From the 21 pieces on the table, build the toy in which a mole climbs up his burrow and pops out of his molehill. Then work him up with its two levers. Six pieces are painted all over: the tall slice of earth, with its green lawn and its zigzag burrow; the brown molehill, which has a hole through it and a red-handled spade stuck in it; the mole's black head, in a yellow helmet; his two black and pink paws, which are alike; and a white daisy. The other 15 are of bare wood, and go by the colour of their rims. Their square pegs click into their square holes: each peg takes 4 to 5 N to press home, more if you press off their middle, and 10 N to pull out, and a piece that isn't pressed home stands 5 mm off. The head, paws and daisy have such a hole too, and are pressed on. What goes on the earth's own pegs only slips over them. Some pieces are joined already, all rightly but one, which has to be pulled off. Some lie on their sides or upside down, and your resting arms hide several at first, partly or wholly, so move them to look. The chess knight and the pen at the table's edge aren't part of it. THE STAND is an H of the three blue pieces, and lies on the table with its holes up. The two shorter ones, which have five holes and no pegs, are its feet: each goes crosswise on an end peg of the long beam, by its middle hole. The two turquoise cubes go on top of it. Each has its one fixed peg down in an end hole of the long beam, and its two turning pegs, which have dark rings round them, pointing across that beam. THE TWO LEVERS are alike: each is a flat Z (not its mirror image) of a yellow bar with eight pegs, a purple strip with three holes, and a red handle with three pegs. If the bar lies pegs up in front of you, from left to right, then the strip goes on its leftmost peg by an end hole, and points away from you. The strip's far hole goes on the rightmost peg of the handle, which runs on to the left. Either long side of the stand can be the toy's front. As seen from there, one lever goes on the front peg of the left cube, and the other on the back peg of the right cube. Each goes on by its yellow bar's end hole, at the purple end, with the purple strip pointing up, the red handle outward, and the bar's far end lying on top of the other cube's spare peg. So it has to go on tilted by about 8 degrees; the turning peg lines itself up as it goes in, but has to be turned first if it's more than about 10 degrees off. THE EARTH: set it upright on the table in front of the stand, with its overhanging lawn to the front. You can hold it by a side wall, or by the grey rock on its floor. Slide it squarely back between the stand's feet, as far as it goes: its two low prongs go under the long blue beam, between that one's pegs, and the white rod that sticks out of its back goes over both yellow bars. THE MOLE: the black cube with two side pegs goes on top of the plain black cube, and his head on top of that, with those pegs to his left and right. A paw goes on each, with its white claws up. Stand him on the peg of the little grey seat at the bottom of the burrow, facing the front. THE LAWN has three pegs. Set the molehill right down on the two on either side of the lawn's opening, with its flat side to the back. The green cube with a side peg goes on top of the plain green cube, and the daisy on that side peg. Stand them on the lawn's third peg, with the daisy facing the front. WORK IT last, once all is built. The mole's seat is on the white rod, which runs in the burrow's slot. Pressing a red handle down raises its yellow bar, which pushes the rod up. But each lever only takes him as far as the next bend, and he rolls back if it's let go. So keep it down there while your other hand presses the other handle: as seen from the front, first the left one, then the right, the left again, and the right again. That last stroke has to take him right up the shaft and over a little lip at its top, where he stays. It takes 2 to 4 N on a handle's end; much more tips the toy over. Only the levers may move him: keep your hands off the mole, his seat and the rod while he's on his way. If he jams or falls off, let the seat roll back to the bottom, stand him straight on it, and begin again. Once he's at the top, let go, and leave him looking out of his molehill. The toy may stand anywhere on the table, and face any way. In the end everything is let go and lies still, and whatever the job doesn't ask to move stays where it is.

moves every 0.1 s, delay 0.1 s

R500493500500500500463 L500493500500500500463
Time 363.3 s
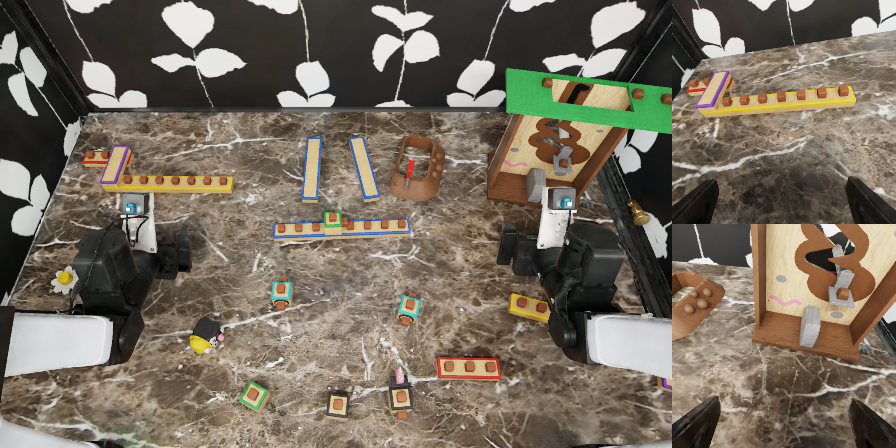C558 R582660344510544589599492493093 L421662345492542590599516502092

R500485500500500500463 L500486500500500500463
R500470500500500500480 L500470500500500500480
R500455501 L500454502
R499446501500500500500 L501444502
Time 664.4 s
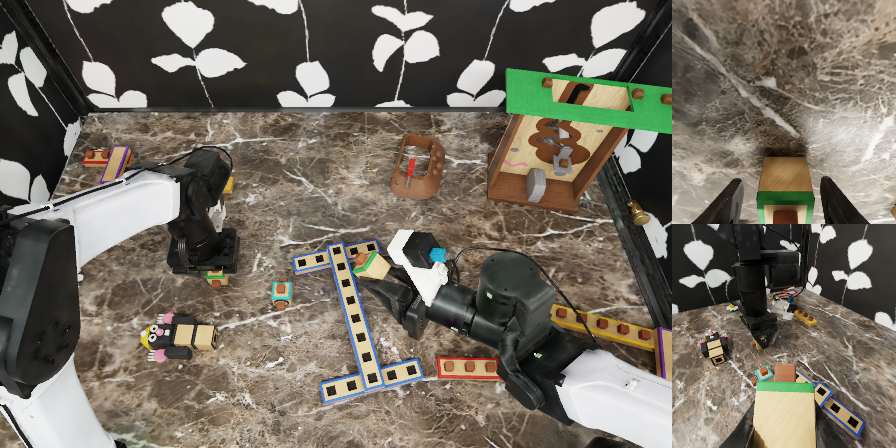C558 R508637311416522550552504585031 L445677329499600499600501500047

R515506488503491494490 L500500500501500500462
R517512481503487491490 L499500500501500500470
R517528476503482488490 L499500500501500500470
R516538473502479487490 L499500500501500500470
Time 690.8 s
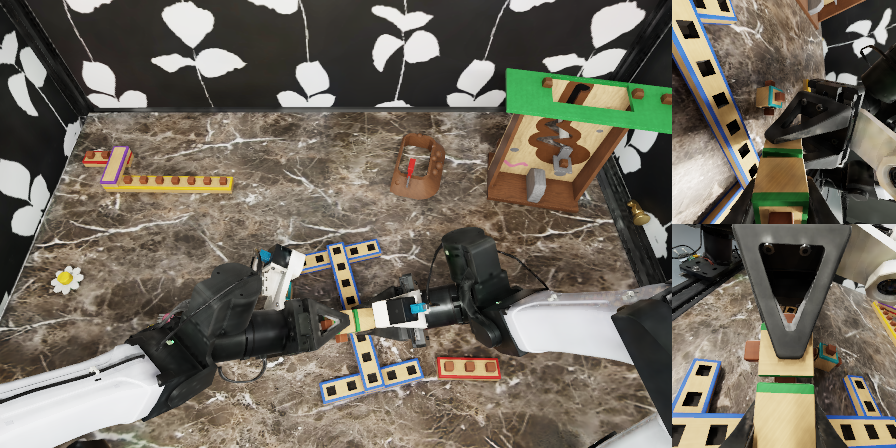C558 R505660301406532493484474595031 L500653299583548527553416486031

R479464481509485512490 L505502498499501501490
R479464481509485512490 L505503498
R479464481508485511490 L504503498499500502490
R479464481508485512490 L504504498
R480464481507485512490 L504504498
R479463481508485513490 L504505499500500501490
R479463481508484514490 L504505499
R479463481509484514490 L504505499500501500490
R479463481509484514490 L504505499
R484472486507488510490 L503503500
R488480490505492507490 L502501501500500500490
R489481490504492507490 L502501501
R492487494503495504490 L501501501
R494492496502497502490 L501501501500500500490
R496495498501499501490 L501500501
R498498499500500500490 L501500501
R498499500 L501500500500500500490
R499501501499502499490 L500499501
R501503502499503498490
R502506502498503497490 L500499501501499500490
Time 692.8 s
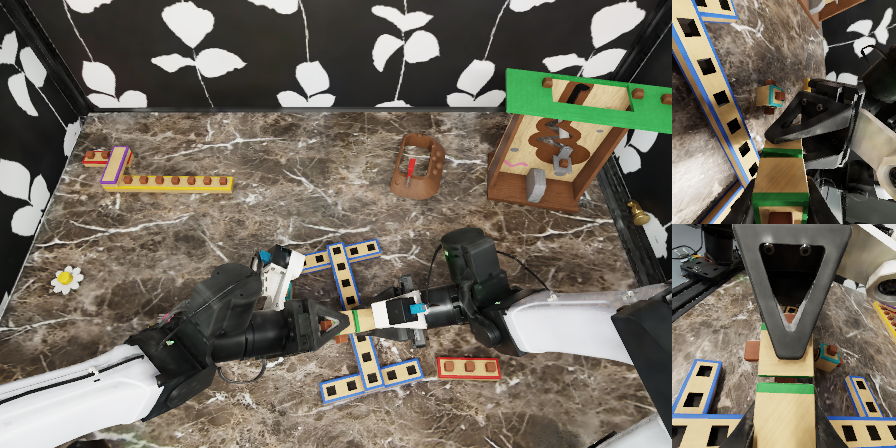C558 R504660301406532493484475595031 L499653298583549527553416487031

R501503501499502498490
R499501500499501499490 L500500501
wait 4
R499501500499501499520
R500501500499501499520
R500501500499501499518
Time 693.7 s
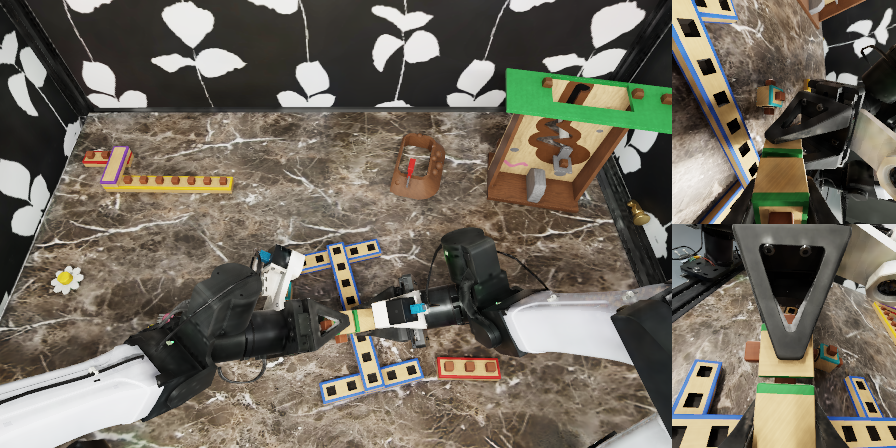C558 R504659299405530490482474595040 L499654299582549529554417487031

R505509511499508494500 L503497495499503498490
R510508512499508493500 L504497494499504498490
R515507513499508493500 L504497494499504498490
R523505513499508493500 L504497494499504498490
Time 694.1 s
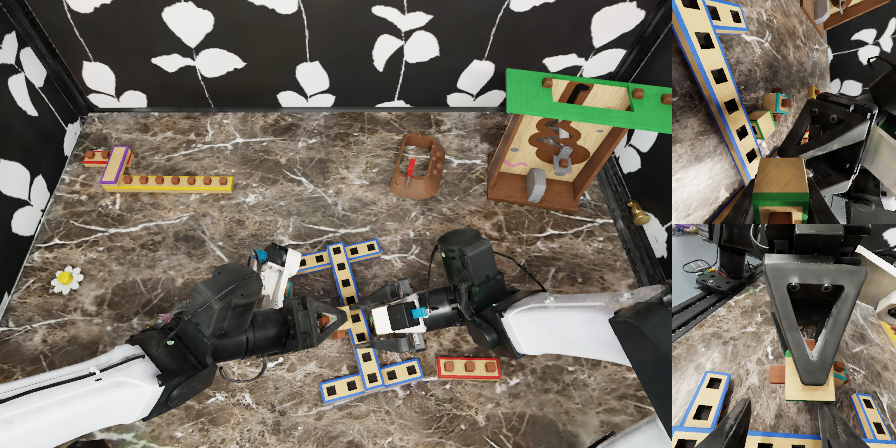C558 R503657297405527487479474594049 L499654300581550531555418488031

R528504514499509493500 L504497494499504498490
R532505515499510492500 L504497493499504498490
R534509516497511489500 L504497493499504498490
R529514514496510488500 L501495493500506499490
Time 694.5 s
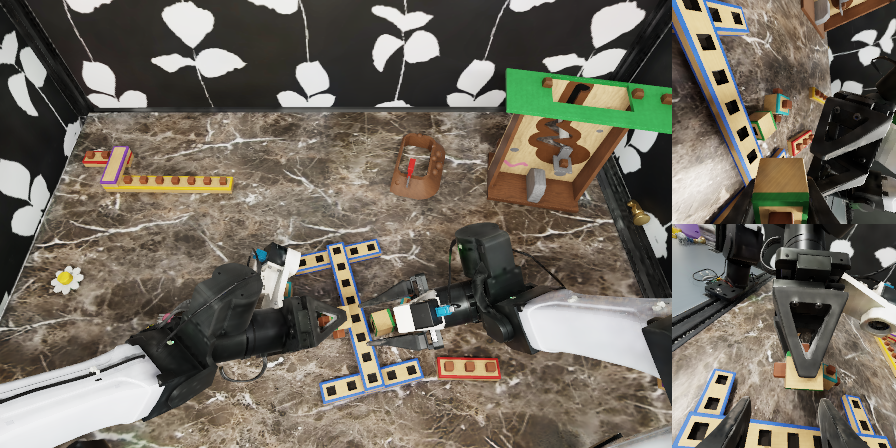C558 R508652298404523486479470593049 L498654300581550531556418488031

R524517512495510487500 L498494493501509501490
R517521509494509487500 L495492490504514504490
R514523509494510486500 L492487491507518505490
R512521511495510486500 L490484489509522507490
